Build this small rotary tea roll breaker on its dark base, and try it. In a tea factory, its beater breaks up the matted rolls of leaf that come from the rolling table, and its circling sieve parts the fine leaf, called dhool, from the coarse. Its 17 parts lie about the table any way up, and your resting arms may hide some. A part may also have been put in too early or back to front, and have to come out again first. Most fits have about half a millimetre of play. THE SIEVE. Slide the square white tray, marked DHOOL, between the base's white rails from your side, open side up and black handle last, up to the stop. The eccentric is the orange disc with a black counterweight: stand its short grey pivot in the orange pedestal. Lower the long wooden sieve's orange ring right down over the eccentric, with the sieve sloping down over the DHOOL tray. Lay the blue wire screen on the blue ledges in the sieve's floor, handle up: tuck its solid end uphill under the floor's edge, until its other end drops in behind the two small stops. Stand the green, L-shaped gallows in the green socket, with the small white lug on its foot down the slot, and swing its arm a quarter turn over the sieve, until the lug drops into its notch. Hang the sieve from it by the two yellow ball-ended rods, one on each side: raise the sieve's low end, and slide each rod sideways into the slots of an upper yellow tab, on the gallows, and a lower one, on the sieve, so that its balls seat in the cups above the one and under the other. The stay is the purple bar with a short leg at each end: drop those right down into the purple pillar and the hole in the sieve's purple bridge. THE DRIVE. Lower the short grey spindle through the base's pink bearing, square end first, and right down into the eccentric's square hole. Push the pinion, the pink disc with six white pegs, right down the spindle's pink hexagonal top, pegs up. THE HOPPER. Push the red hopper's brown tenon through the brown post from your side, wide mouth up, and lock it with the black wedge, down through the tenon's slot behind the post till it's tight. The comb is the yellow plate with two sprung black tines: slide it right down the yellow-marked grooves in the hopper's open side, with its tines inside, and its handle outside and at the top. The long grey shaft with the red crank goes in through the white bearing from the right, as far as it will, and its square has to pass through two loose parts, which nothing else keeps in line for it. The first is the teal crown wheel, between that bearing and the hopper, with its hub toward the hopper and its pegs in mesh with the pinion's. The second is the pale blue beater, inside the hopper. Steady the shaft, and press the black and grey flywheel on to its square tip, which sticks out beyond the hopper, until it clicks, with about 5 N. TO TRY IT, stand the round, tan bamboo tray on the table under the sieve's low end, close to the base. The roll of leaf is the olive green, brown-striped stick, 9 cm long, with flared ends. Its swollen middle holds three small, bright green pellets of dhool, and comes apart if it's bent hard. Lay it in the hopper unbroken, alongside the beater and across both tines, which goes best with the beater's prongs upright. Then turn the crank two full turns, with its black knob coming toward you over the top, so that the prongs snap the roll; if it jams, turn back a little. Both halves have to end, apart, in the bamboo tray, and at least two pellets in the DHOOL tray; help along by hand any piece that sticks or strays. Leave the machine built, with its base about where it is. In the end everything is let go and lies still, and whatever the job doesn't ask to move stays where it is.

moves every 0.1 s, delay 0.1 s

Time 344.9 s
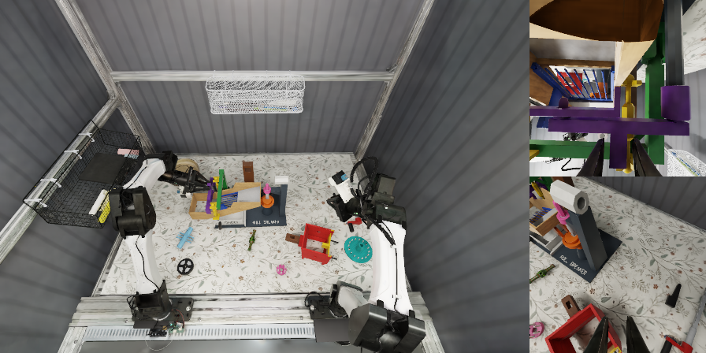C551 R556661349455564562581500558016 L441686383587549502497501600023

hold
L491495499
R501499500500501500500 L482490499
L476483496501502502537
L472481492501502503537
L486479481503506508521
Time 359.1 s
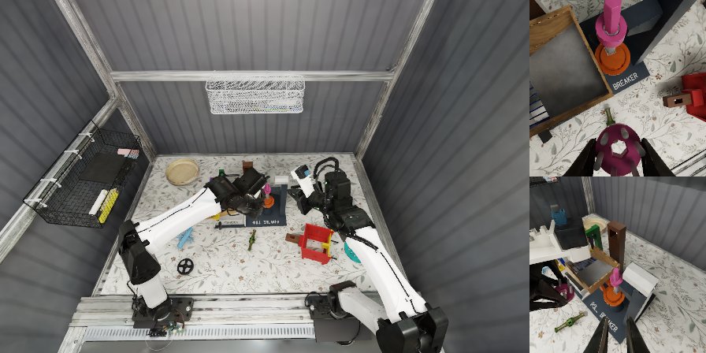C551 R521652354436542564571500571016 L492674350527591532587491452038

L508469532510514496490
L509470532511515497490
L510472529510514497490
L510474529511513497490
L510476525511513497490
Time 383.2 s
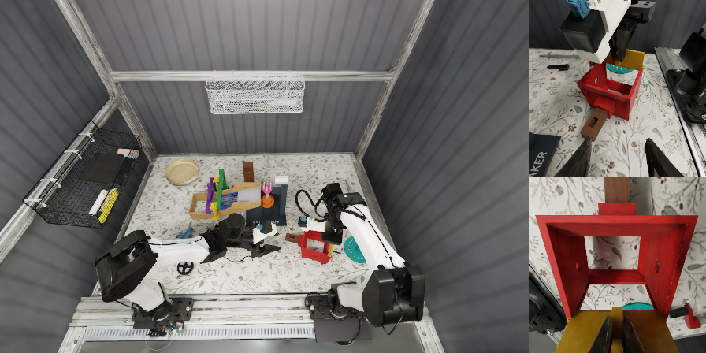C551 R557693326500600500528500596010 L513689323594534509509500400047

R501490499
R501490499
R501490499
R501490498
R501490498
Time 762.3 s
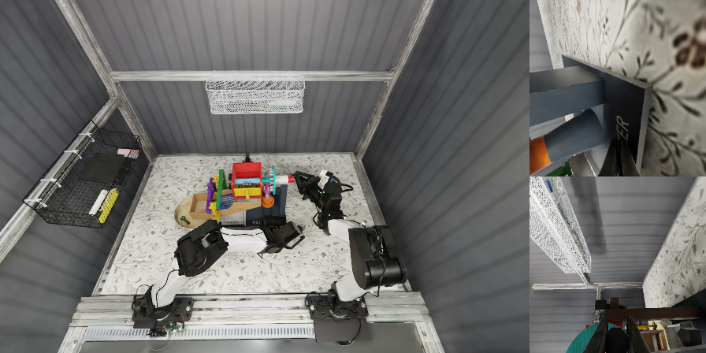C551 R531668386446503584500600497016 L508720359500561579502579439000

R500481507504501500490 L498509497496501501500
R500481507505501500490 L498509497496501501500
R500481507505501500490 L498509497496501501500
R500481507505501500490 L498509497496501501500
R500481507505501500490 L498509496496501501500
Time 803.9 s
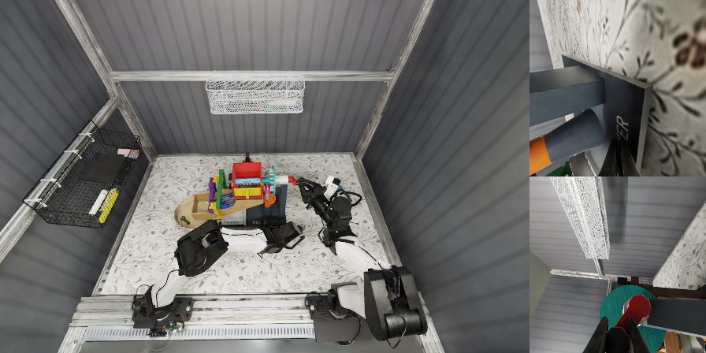C551 R532656369446493584499600508016 L508720359500561579501579439000

R499503499492500499490 L498509496496501501500
R499506499493500499490 L498509496496501501500
R499508499494500499490 L498509496496501501500
R499511498494499499490 L498509497496501501500
R498514498494499499490 L498509497496501501500
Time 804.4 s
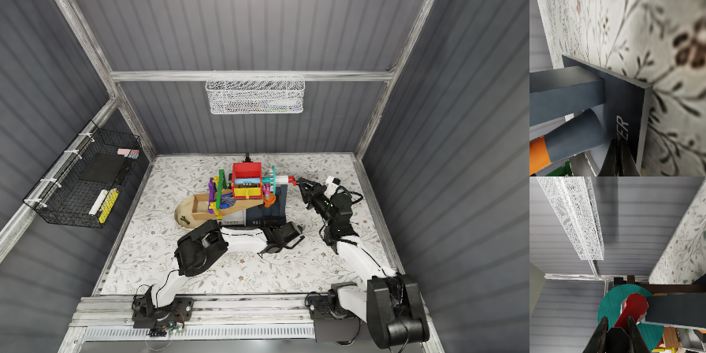C551 R532657369446498584499600502016 L508720359500561579501579439000

R498514499494499499490 L498510497496501501500
R498513499494499499490 L498509496496501501500
R498513499495499499490 L498509497496501501500
R499513499495499499490 L498510497496501501500
R499513499495499499490 L498510496496501501500
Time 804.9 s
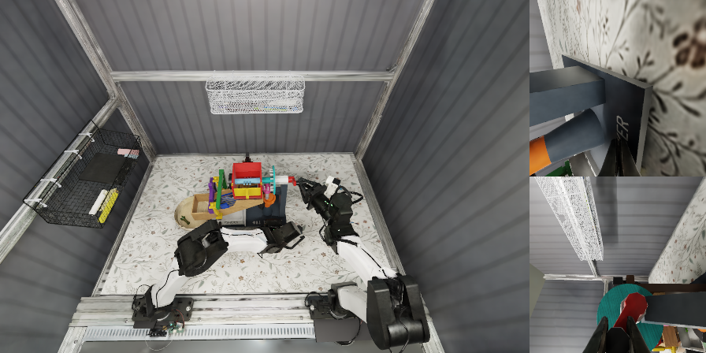C551 R532657369446499584499600501016 L508720359500561579501579439000

R499513499495500499490 L498509496496501501500
R499513499495500499490 L498509497496501501500
R499512499495500499490 L498509497496501501500
R499511499496499499490 L498509497496501501500
R499510499496499499490 L498510497496501501500
R499509500497500499490 L498509497496501501500
R499509500 L498509496496501501500
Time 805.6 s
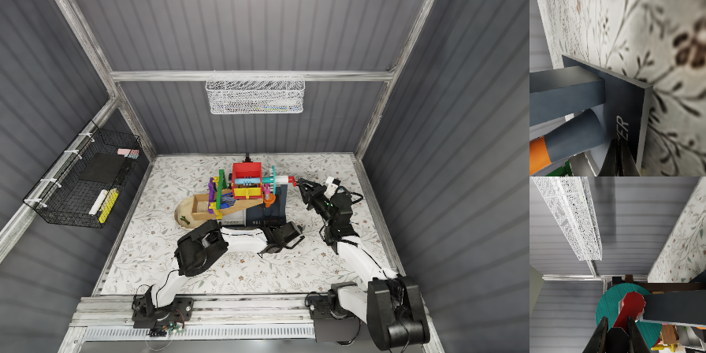C551 R532658368446500584500600500016 L508720359500561579501579439000

R499508500 L498509496496501501500
R499508500 L498509497496501501500
R499508500 L498509497496501501500
R499507500 L498509497496501501500
R498507500 L498509496496501501500
R499507500 L498509496496501501500
R499507500 L498509497496501501500
R499507500 L498509497496501501500
R499507500 L498509497496501501500
R499507500 L498509496496501501500
R499507500 L498510497496501501500
R499507499500500500490 L498509497496501501500
R500507497502500500490 L498509496496501501500
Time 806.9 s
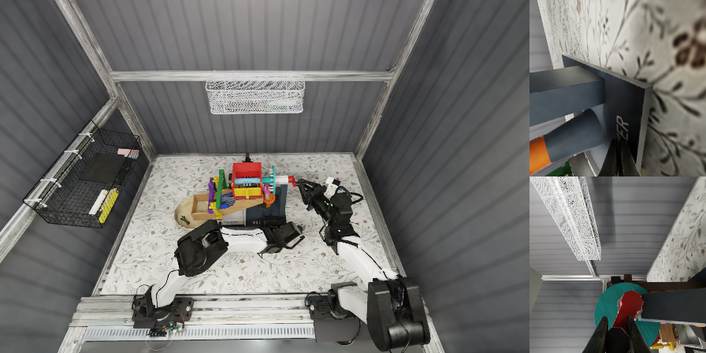C551 R531658368446501584500600499017 L508720359500561579501579439000

R500509497 L498509497496501501500
R500510498500500500490 L498509497496501501500
R500506500500500499490 L498510497496501501500
R500499500 L498510497496501501500
R500493500504501500490 L498509496496501501500
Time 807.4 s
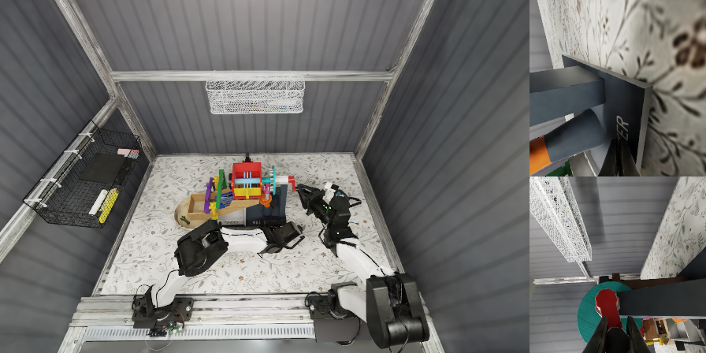C551 R532665367446506584500600493017 L508720359500561579501579439000

R500492500505501500490 L498509497496501501500
R500492500505500500490 L498509497496501501500
R500492500505500500490 L498509497496501501500
R500492500505500500490 L498509496496501501500
R500492500505500500490 L498509496496501501500
R500492500504500500490 L498510497496501501500
R500492500504500500490 L498509497496501501500
R500492499504500500490 L498509497496501501500
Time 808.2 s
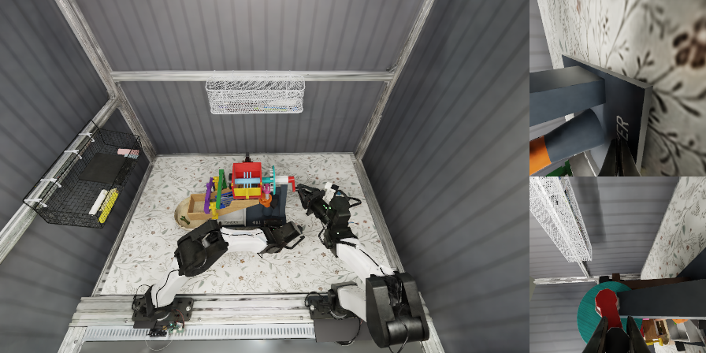C551 R532665367446506584500600493016 L508720359500561579501579439000

R500492499504500500490 L498509497496501501500
R500493500503500500490 L498509497496501501500
R500493500503500500490 L498509497496501501500
R500493500 L498509497496501501500
R500493500 L498509497496501501500
R500493500 L498509497496501501500
R500493500 L498509497496501501500
R500493500 L498509497496501501500
R500494500 L498510497496501501500
R500494500 L498509496496501501500
R500494500 L498509497496501501500
R500494500 L498509497496501501500
R500494500 L498510497496501501500
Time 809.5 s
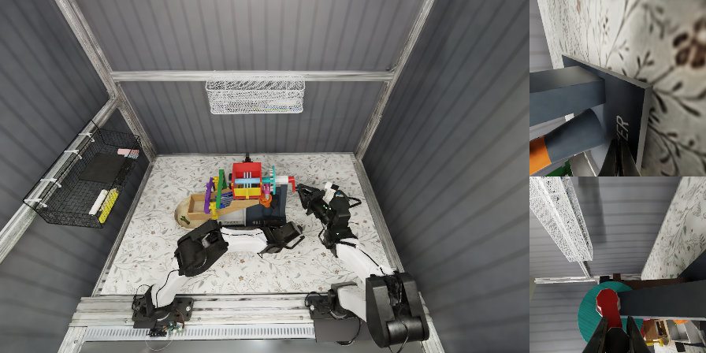C551 R532665367446505584500600494017 L508720359500561579501579439000

R500495500 L498509497496501501500
R500496500 L498509497496501501500
R500497500 L498510496496501501500
R500498500 L498509497496501501500
L498509497496501501500
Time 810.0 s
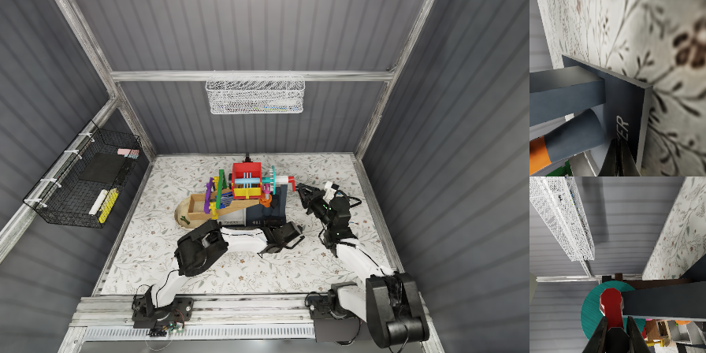C551 R532664367446503584500600496017 L508720359500561579501579439000

L498510496496501501500
L498509497496501501500
L498509497496501501500
R500502501501500500490 L498509497496501501500
R500505501503500500490 L498509497496501501500
R500509502503501500490 L498510496496501501500
R500515504502501501490 L498509497496501501500
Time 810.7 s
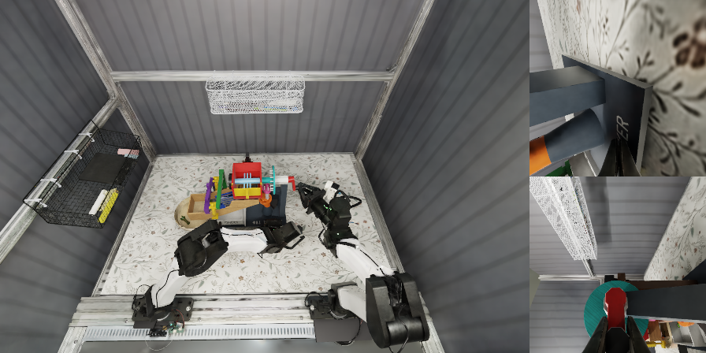C551 R531663367446501584500600499017 L508720359500561579501579439000

R500519507 L498509497496501501500
R500518509 L498509496496501501500
R500518510 L498510497496501501500
R500518510496501500490 L498510497496501501500
R500519512495501500490 L498510496496501501500
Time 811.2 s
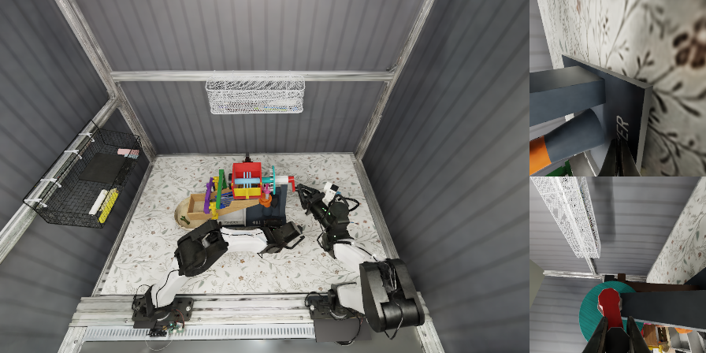C551 R531667368446497584500600504017 L508720359500561579501579439000

R500514512496501500490 L498509497496501501500
R500512513497500500490 L498509497496501501500
R500512513497500500490 L498509497496501501500
R500511513497500500490 L498510496496501501500
R500506510 L498509496496501501500
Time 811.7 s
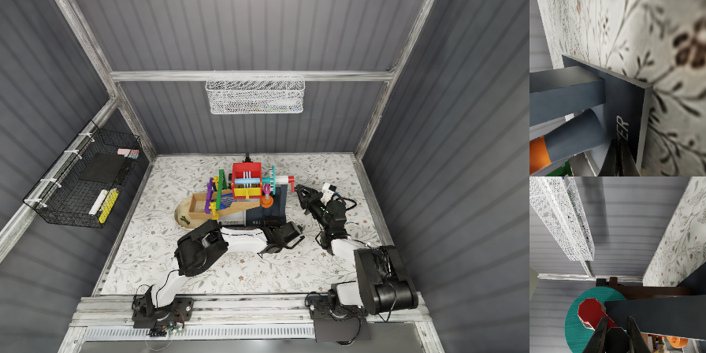C551 R531670371446498584500600502017 L508720359500561579501579439000

R501505507 L498509497496501501500
R500504506 L498509497496501501500
R500504506 L498509497496501501500
R501504506 L498509496496501501500
R500504506 L498510496496501501500
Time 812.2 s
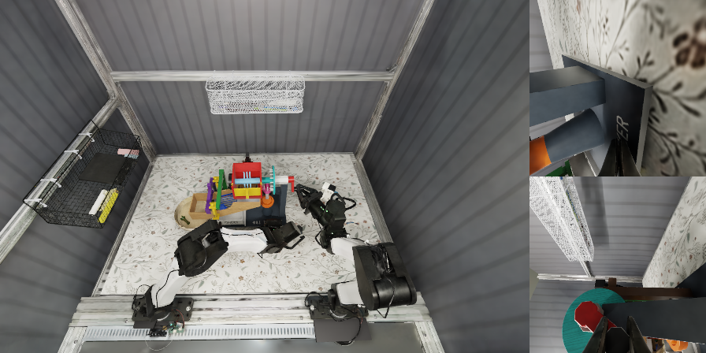C551 R531670372446498584500600502017 L508720359500561579501579439000

R500503505 L498509497496501501500
R500502504 L498509496496501501500
R500501502 L498509497496501501500
L498509497496501501500
L498510496496501501500
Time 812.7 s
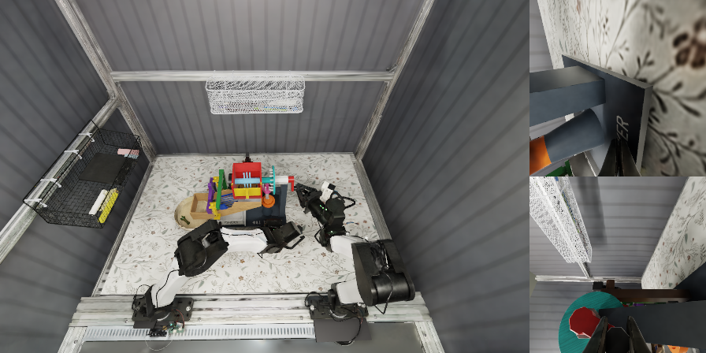C551 R531671373446499584500600501017 L508720359500561579501579439000

L498510496496501501500
L498509497496501501500
R500502506 L498509496496501501500
R499503512 L498509497496501501500
R499502517 L498509497496501501500
R499500516 L498509497496501501500
R499499514 L498509497496501501500
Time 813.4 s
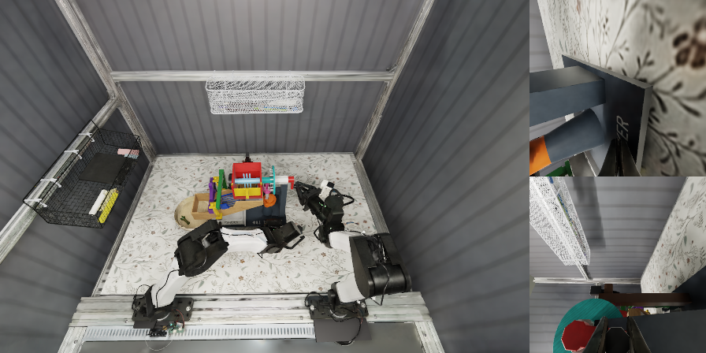C551 R531672378446500584500600500017 L508720359500561579501579439000

R500499508 L498509497496501501500
R500498506 L498509497496501501500
R500497506 L498509497496501501500
R500496509 L498509496496501501500
R500495510 L498509496496501501500
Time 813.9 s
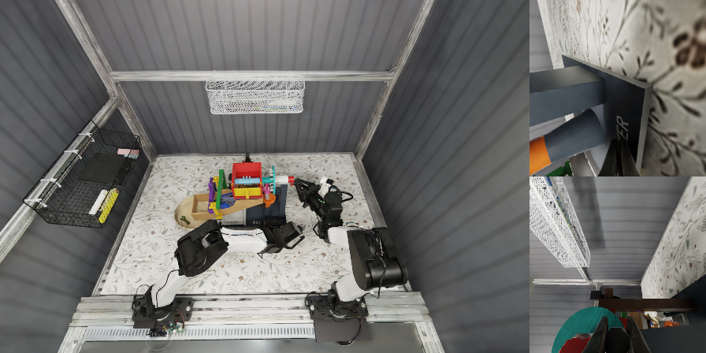C551 R531672381446500584500600500017 L508720359500561579501579439000

R500496508 L498509497496501501500
R500498505 L498509497496501501500
R500499503 L498509497496501501500
L498509496496501501500
L498510497496501501500
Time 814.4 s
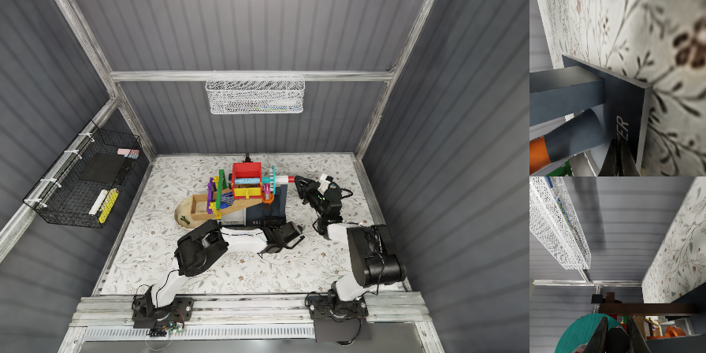C551 R531671382446500584500600500017 L508720359500561579501579439000

L498509497496501501500
L498509496496501501500
L498509497496501501500
L498509497496501501500
L498510496496501501500
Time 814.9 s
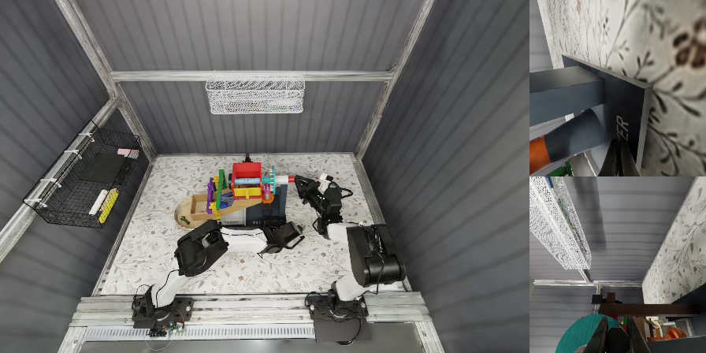C551 R531671383446500584500600501017 L508720359500561579501579439000

L498509496496501501500
L498509497496501501500
L498509497496501501500
L498509497496501501500
L497500495495501502500
L495490493494502502500
L495477482494502503500
L495464471494502503500
L491455461493500500500
L491446456495497496500
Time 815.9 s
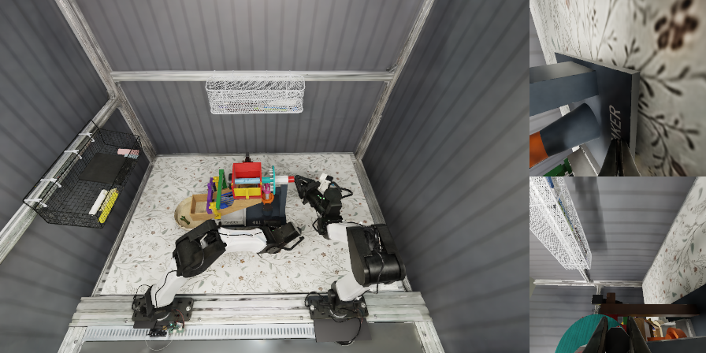C551 R531670383446499584500600501017 L506719353497567574495574433000

L484445458496492489500
L478447464496487484500
L476456472496486483500
L474461475495485482500
L473463473495484481500
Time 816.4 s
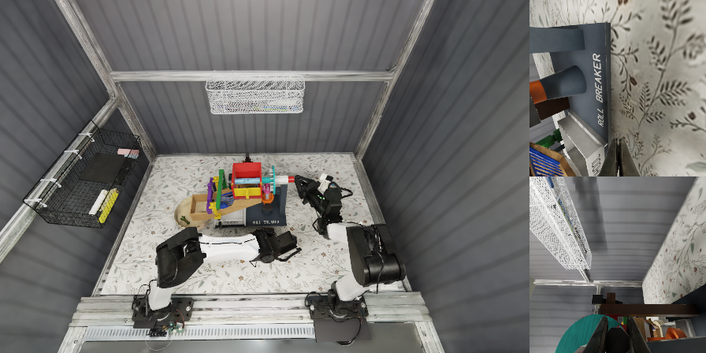C551 R531670383446499584500600501017 L497711339495575566507566425000

L476463475495486482500
L476461476495485480500
L474461477495485480500
L475465479496486482500
L472465481495486481500
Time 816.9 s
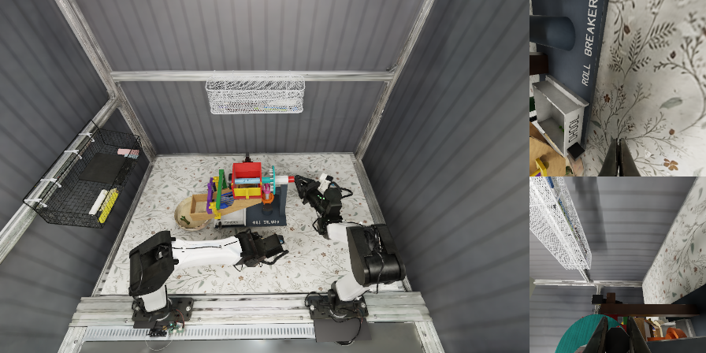C551 R531670383446499584500600501017 L486707330496582557526556421000

L470466482494485481500
L472469485495486482500
L469468489495485482500
L466470490494484481500
L470472492495487484500
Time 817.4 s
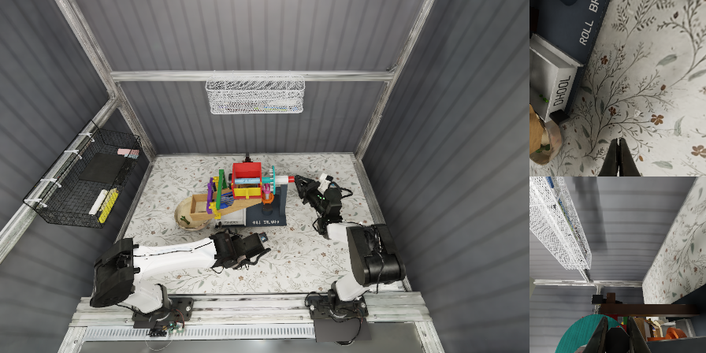C551 R531670383446499584500600501017 L472702322501589546548540422000

L469471494494486483500
L468473495493486482500
L472477497495488485500
L470476499494488484500
L469476502493488483500
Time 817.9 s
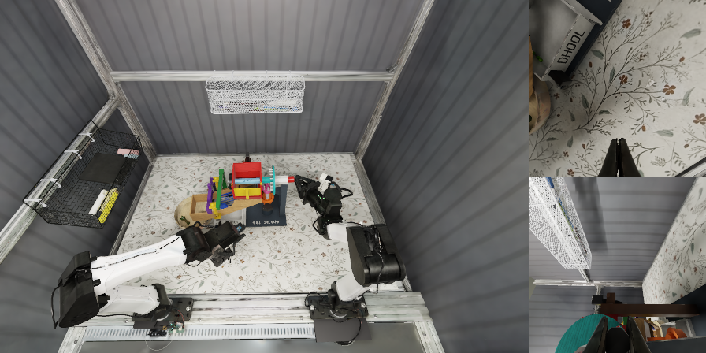C551 R531670383446499584500600501017 L459698320507593535566522428000

L475478502495490486500
L474477505495491485500
L475478506494492484500
L468479514493490483500
L469478517493490482500
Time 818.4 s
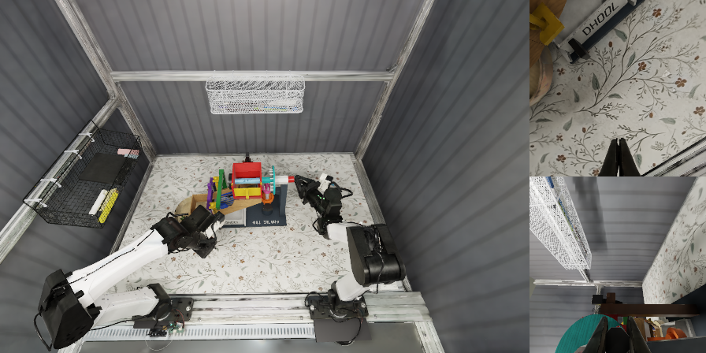C551 R531670383446499584500600501017 L444696325515596523583500445000

L478477519494493482500
L483475524495494482500
L487475531496494482500
L487476536496493482500
L490477539496492482500
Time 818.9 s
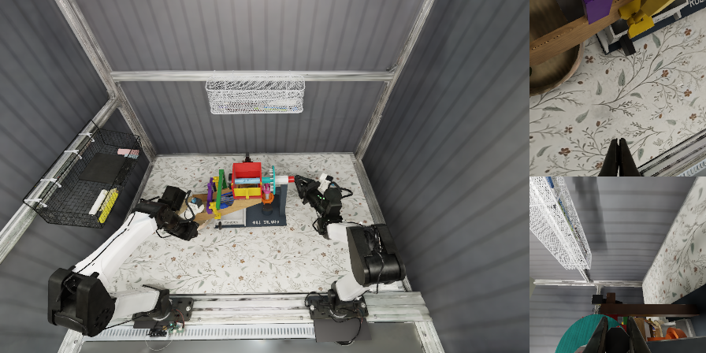C551 R531670383446499584500600501017 L432695335530595511590475464000

L492477542496491482500
L498477530499494486500
L500477532499494487500
L500477534498492487500
L500477532499493489500
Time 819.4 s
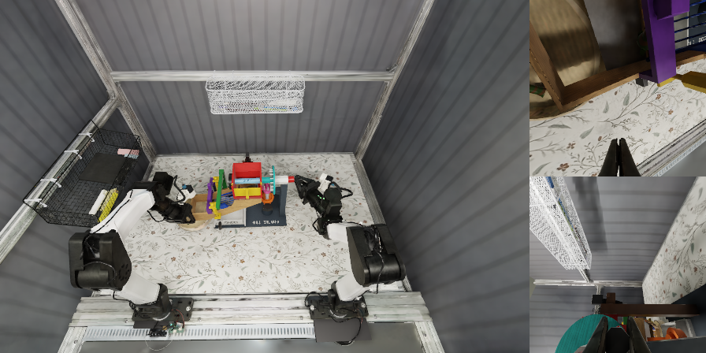C551 R531670383446499584500600501017 L429695349546589504587456480000

L500480533498491489500
L503479529497491490500
L504478531497490490500
L502479521499492492500
L503479516499493493500
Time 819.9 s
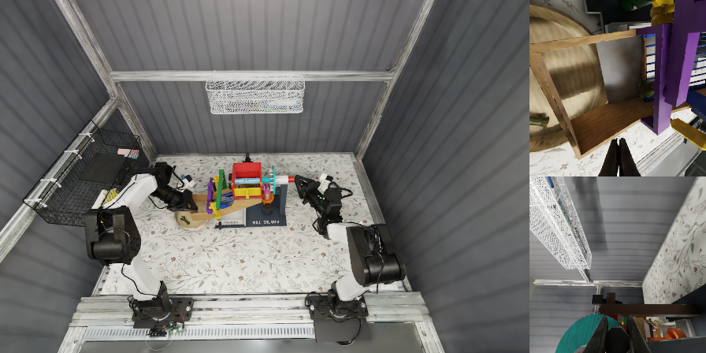C551 R531670383446499584500600501017 L429696361555583502583445494000

L503478514499494494500
L504479518500494495500
L503480516500495495500
L502480512501495496500
L502479512501496496500
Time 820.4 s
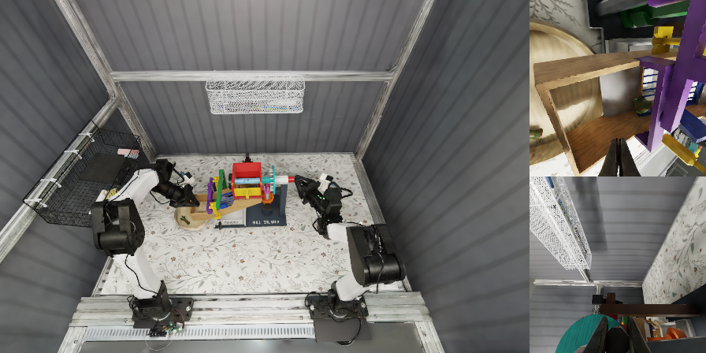C551 R531670383446499584500600501017 L430696366560580501580440502000

L502479511502496497500
L502479512502496497500
L502480510502496497500
L501479508503497498500
L500480506503498499500
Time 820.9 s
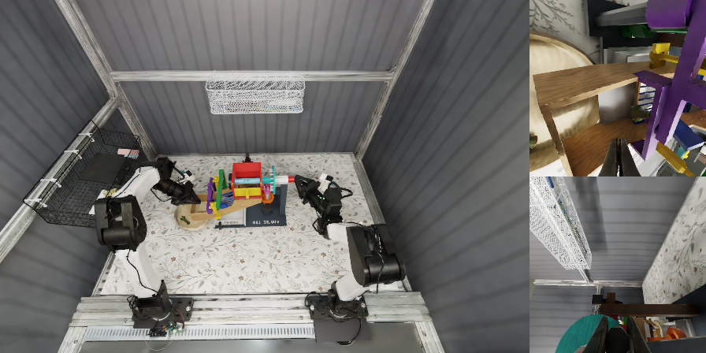C551 R531670383446499584500600501017 L431696369562578501578438506000

L500479504504499499500
L500479504504499500500
L500480503504499500500
L500480503504499500500
L500482503504499500500
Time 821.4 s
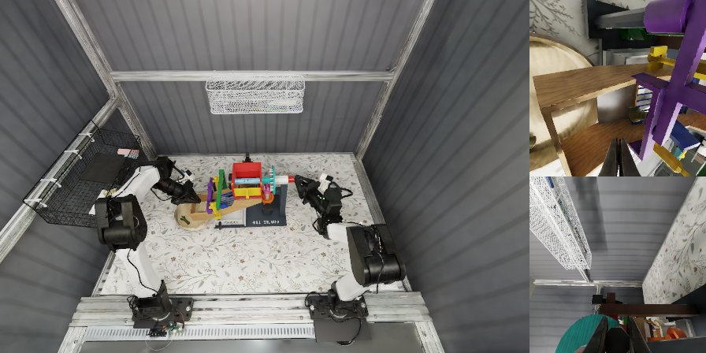C551 R531670383446499584500600501017 L431695370563578501578437507000

L500485501503499500500
L500488500
L500490500
L500492500
L500495501
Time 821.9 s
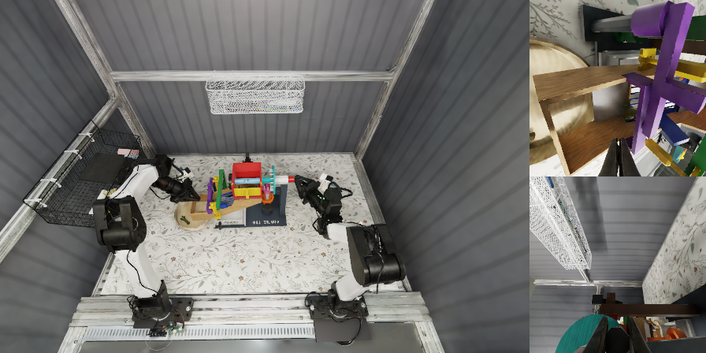C551 R531670383446499584500600501017 L431692370563578503577437507000

hold
hold
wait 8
L501504497500501497500
L502507494501501495500
L504510491501501492500
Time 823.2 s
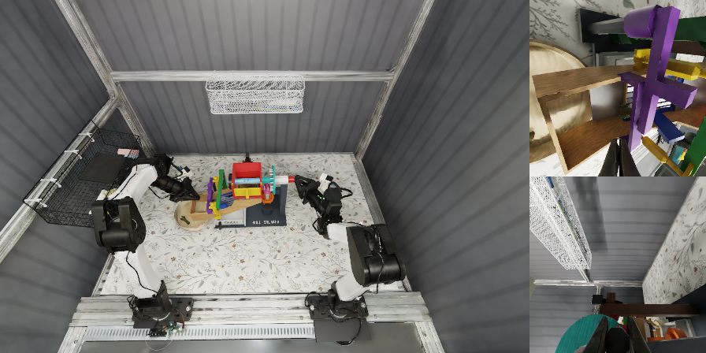C551 R531670383446499584500600501017 L431691370564577505576436507000

L504512488501501491500
L505508491504502491500
L505504493505502492500
L505503495506502493500
L505503494505502493500
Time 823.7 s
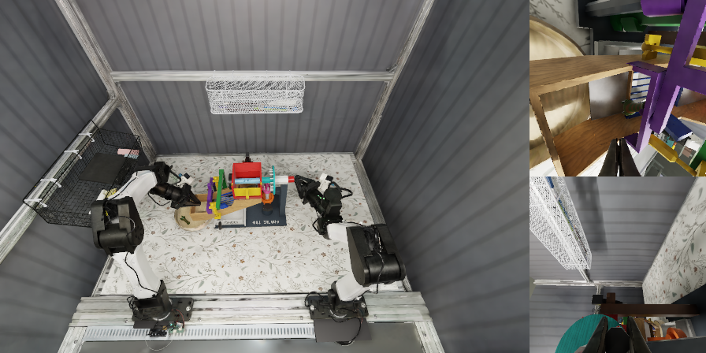C551 R531670383446499584500600501017 L432695366571571503570429509000

L505504494505502493500
L504504493505502493500
L503503495505502495500
L503500497504502497500
L502499499504502498500
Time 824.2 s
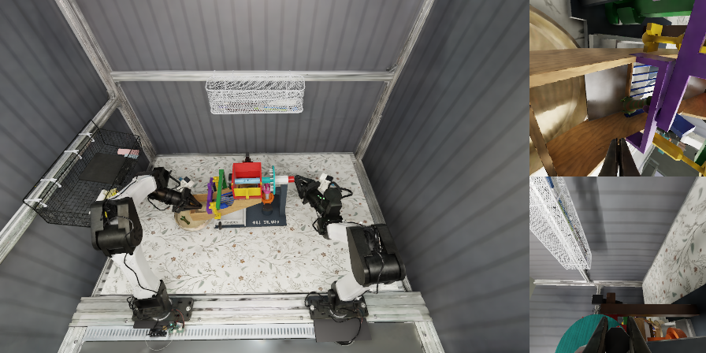C551 R531670383446499584500600501017 L433697364575565504565425508000

L502499498504502499500
L502499498503502499500
L501499498503501499500
L501499498
L501500498
